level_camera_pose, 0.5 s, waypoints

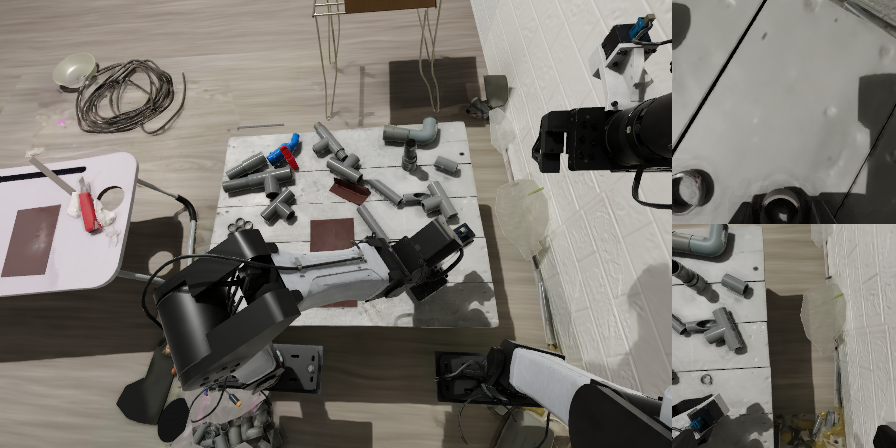R 267 395 260, 1 89 45, 100 1 -5, 95. L 114 684 193, 42 87 24, 49 0 -87, 33. Camera 700, -10 91 40, 99 11 0
R567599315501589545600501495095 L529671298542587524549500413033

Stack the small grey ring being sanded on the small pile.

L529671298542588524548500412022
